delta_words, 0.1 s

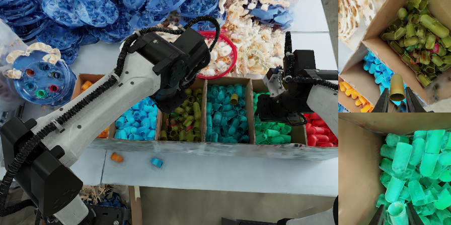R 244 661 245, -17 98 11, 98 17 -3, 31. L -43 569 264, -10 98 19, 64 21 -74, 24. Camera 777, -4 93 37, 100 4 0

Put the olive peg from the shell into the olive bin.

R right 9 up 19 away 6 tipaway 3 cw 2 tipright 2 close 1 L right 40 down 20 away 25 tipaway 4 cw 9 close 3
